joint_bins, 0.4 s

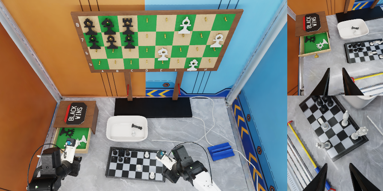R joints 26 80 55 -44 -18 -21, 251 -119 118, 18 42 -89, 79 -59 -12, 50. L joints 4 57 66 -59 10 12, 267 293 249, 62 -13 -78, -20 -98 0, 30. Camera 4 -18 1129, 57 1 -82, 1 -100 -1

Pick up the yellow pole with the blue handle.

117 90 77 144 86 80 137 128 128 128 128 128 128 81
